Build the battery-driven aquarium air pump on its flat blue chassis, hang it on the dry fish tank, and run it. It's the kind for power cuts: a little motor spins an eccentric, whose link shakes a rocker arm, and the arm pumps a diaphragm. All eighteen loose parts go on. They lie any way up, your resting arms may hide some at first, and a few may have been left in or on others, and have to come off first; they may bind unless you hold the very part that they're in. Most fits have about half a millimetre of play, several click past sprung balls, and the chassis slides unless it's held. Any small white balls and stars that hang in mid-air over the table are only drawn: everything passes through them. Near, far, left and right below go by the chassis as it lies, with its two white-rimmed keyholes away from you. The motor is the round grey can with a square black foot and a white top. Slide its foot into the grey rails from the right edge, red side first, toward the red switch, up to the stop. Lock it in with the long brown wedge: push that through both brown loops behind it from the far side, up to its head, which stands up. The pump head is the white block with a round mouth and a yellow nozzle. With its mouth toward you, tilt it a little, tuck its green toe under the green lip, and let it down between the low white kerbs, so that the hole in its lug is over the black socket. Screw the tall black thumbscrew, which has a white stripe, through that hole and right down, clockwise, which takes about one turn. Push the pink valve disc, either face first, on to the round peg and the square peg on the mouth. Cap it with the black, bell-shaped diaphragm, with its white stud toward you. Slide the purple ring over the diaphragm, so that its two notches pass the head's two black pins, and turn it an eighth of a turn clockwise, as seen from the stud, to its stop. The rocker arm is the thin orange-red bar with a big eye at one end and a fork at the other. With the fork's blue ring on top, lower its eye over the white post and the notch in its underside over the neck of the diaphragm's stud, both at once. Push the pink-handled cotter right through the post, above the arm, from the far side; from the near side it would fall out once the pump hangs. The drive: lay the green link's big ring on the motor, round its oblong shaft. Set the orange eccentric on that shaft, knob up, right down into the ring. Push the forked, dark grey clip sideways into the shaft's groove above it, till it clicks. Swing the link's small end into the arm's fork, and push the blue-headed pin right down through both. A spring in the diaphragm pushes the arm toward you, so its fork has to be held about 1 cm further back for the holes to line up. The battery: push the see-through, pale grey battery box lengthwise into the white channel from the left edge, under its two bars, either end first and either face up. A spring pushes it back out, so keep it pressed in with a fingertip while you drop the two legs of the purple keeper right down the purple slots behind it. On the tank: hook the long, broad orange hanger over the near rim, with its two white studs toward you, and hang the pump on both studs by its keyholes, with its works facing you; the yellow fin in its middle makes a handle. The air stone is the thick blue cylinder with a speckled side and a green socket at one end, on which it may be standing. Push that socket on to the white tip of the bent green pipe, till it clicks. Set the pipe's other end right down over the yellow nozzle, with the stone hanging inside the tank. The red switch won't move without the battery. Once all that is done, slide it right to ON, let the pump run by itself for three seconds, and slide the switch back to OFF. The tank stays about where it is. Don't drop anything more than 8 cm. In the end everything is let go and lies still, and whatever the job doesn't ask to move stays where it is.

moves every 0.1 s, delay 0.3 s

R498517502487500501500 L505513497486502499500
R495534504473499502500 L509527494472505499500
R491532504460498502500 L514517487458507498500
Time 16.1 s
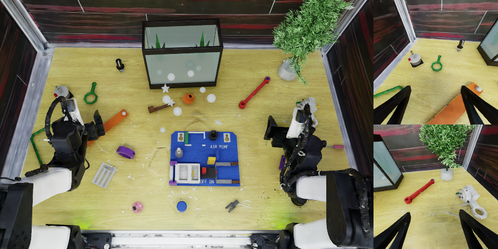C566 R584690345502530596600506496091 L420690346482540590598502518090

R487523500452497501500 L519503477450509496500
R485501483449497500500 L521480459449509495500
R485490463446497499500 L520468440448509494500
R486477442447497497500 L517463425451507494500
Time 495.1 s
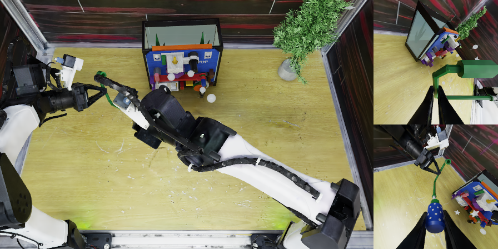C566 R474646324439560552550479584030 L444666354580538547560440447007

R501502500498499501500
hold
R501501501498499501500
hold
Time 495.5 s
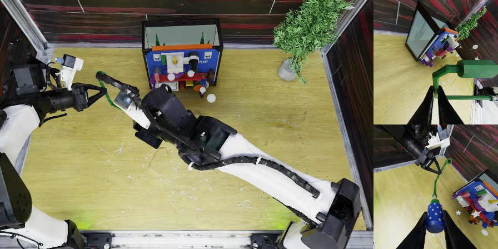C566 R474646324438560550549480585030 L444666354580538547560440447007

hold
hold
hold
hold
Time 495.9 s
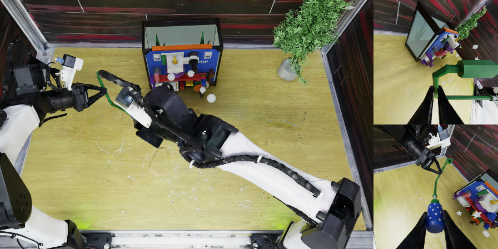C566 R474646324437560549549482585030 L444666354580538547560440447007

hold
R499502499
R498502498501500499500
R498502498502501499500
R498503498
R499503499
R498503499
R498503498
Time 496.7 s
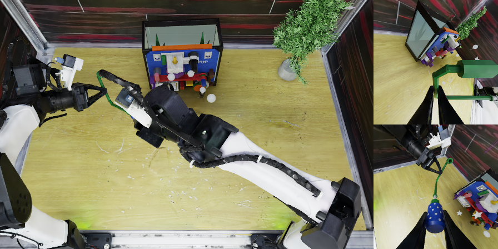C566 R474647324437561549549482586030 L444666354580538547560440447007

R498503498
R498503498
R498503498
R498503498
R499503500
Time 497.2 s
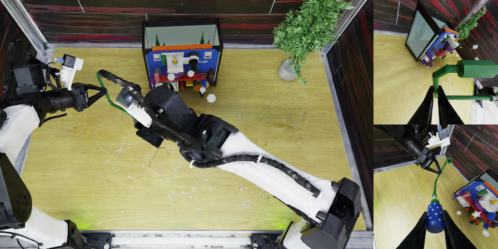C566 R474647324437561549549482585030 L444666354580538547560440447007

hold
hold
hold
hold
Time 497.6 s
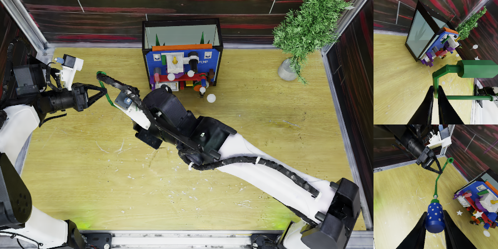C566 R474647324438560550549481585030 L444666354580538547560440447007

hold
R499502501
R498503502501501499500
R497504502
R497504502
R496503502501501499500
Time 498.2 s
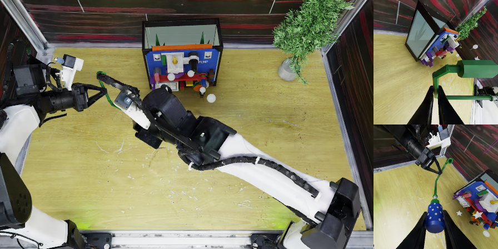C566 R473647324438560550549480585030 L444666354580538547560440447007

R497502502
R497502502502501499500
R497502502502502498500
R498501501
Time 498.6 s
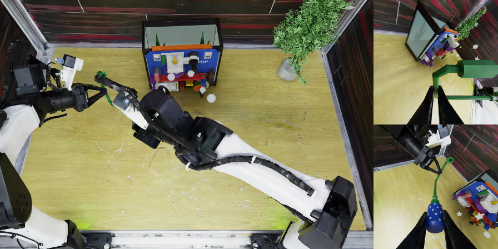C566 R473649325439560551550479584030 L444666354580538547560440447007

hold
hold
hold
hold
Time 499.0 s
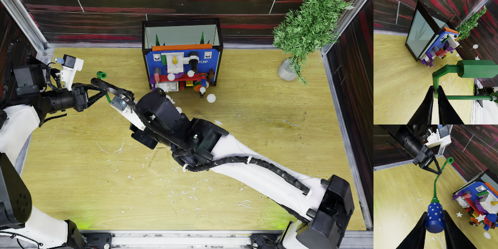C566 R472649325440560553551478583030 L444666354580538547560440446007

R500501503
R499502505
R498503505
R497504506500500501500
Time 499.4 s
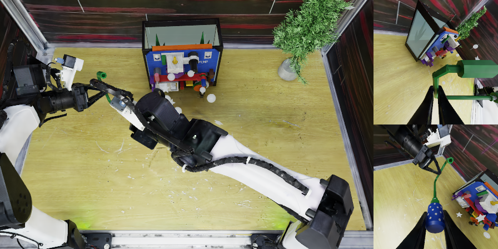C566 R471650325440560554551477583030 L444666354580538547560440446007

R497506505 L504497498500502498494
R498507504499499500500 L507494496500503496494
R499506503 L506494496500503496494
R499507502 L507493495500504495494
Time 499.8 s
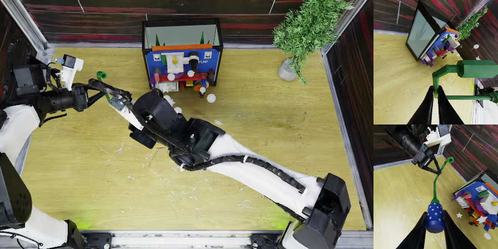C566 R471651326441560554551477582030 L444666354579538547560440447007

R500509501 L509491493500504494494
R500510501498499499500 L510490492499505494494
R499512501498499498500 L512488491499506492494
R499514501497499498500 L514486490499507492494
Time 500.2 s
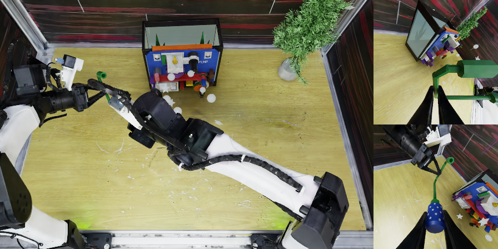C566 R470651326441560554552476582030 L444666354580538547560440447007

R500515502497499498500 L515485489499507491494
R500515502497499498500 L515485489499507491494
R499515502497499498500 L514485489499507491494
R499515501497499498500 L514485489499507491494
R499515501497499498500 L514485489499507491494
R499515501497499498500 L515486489499507491494
R499515501497499498500 L514485489499507491494
R499515501497499498500 L514486489499507491494
R499514502497499498500 L514486489499507491494
R499510500498499499500 L509490493500504494494
R498506498 L504494496500502497494
R498504498499499499500 L501497498500501498495
R500501500500500500500 L499500500500500500495
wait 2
R500502500500500500524
R500502500500500500524
R500502500500500500515 L498500501
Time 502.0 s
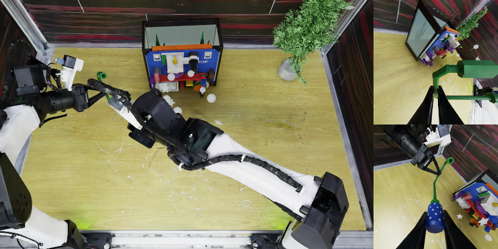C566 R470651326441560554552476582030 L444667354580538547560439448007

L494501504503498503494
L493502505503497504494
L494502505503498504494
L495502505503498503494
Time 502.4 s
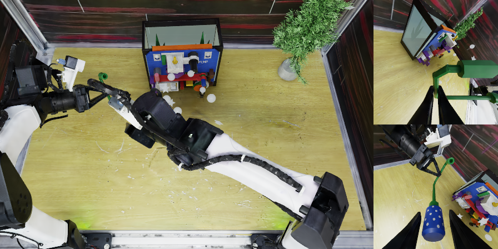C566 R470651326441560554552476582052 L446666352582536544556436448007

L495502504502498503494
R505496495 L495501504502498503494
R510490491 L496502502501498502494
R510489491 L497501502
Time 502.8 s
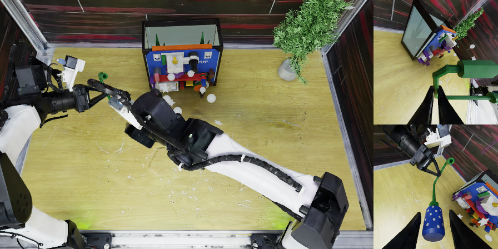C566 R470651326441560554552476582052 L446666353582536545557437447007

R513482488 L498500501
R515477487
R516475486
R515477487
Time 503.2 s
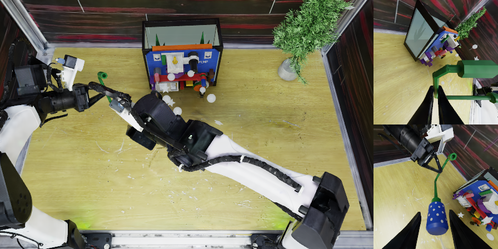C566 R471653326442561554551476583052 L445666354580537546559439447007

R512482490
R512486491
R512487491
R513485490
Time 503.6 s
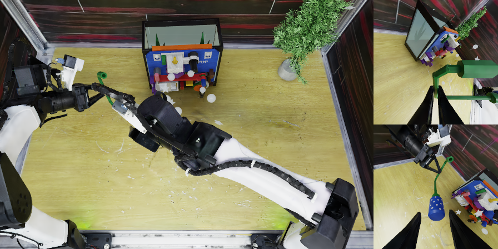C566 R473649323441560554551476582052 L444666354580538547559439447007

R513482489
R512482490
R510485491
R509488493
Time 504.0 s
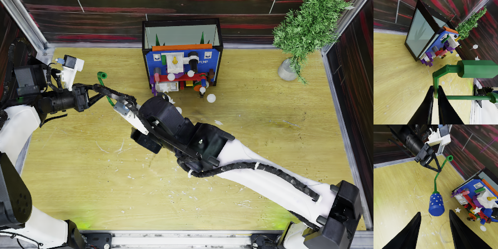C566 R475648322441561554551476583052 L444666354580538547559439447007

R508490494
R508490495
R508490495
R507490495
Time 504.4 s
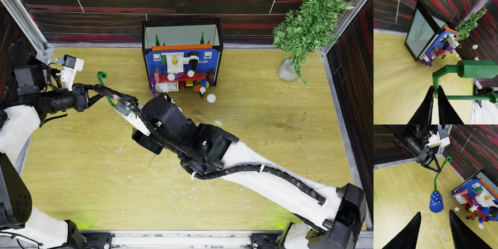C566 R475647321441560554551476583052 L444666354580538547559439447007

R504493497
R501498498
R500503500
R499503500
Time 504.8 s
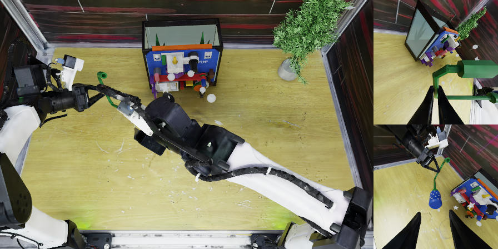C566 R477644320441559554552476582052 L444666354580538547559439447007

R499502501
R499502501
R499502501
R499502501
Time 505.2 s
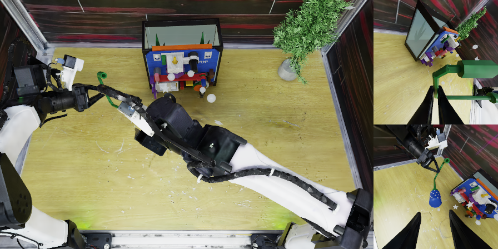C566 R478643319441559554552476582052 L444666354580538547559439447007

R499502501
R499502501
R499502501
R499501501
R499502501
R499502501
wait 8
R510499501497502505500 L501488504507502503494
R521499501494505510500 L502477510513503506494
R533497513488511523488 L506458520527505514494
R541485527484518536488 L509441530539507520494
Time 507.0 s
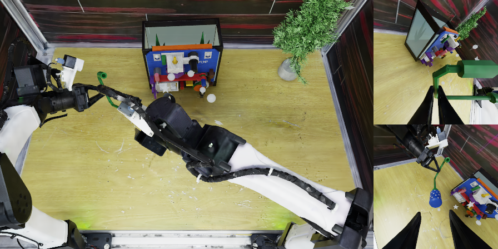C566 R478644319441560554552476582052 L444666354580538547559439447007

R540476543484521545485 L514434535546508525494
R534475550484521547491 L516434536549508527494
R529477555486518545493 L518438535549507527494
R527479557487515542500 L518439534548506527494
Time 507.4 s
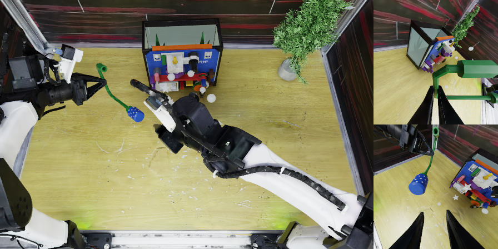C566 R490652326441559555566496575039 L446656358579535550561458433007

R520482556491511535500 L520438533549505527494
R513491553492508527500 L522438534549504527494
R502493540495504518500 L524443533548502527494
R494486532499501513500 L525448534547500527494
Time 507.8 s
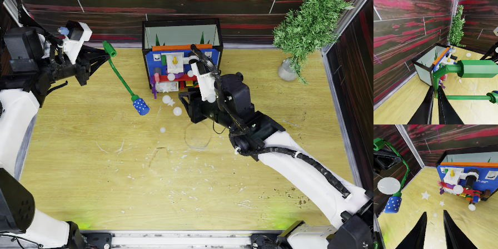C566 R504650346436543564577535553031 L453635366578528557557508418007

R490474518504499509500 L526452533547499526494
R493471510506498507500 L527451532548498526494
R495476504505498505500 L530454531549496525494
R497480503504499504500 L532456530550495525494
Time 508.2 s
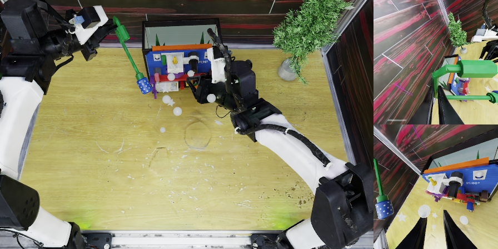C566 R507655359436540565575551542031 L462615371577517562543557430007

R497481503504499503500 L536467529550493525494
R497482503504499503500 L538476530549492524494
R498484502503499503500 L537502532538492521494
R499489501 L536522534528493517494
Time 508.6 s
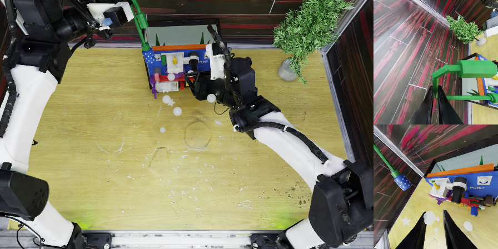C566 R506653360434537565573553544031 L472603376577507564527587458007

R500495500 L523529531517493512494
R501497500 L512529527509494508494
R501498500 L503518520506494504494
R501498500 L500509516505494502494
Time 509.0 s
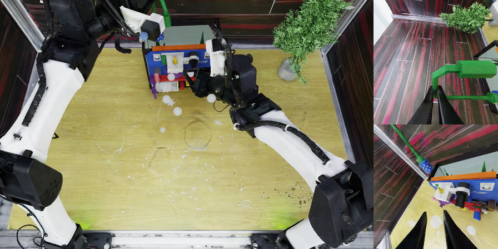C566 R505649361432534566571553546031 L487603381577500564505600494007

L500504514505494501494
L500504513504495501494
L500505513503495500494
L500505513503495500494
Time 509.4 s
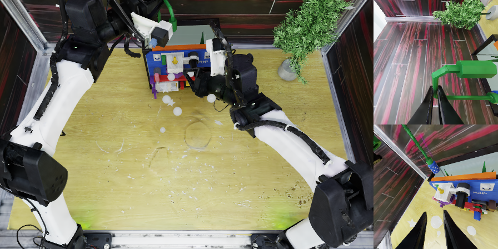C566 R505649361432533566571553546031 L490608384576501564500600498007

L500506512502496500494
L500505508
L500502504
L501497500
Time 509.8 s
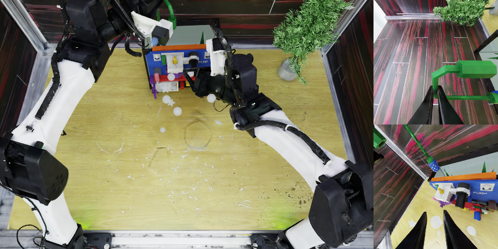C566 R505649361432533566571553546031 L489608385575500566500600500007

L501496498
L502497498
L501498498
L501498498
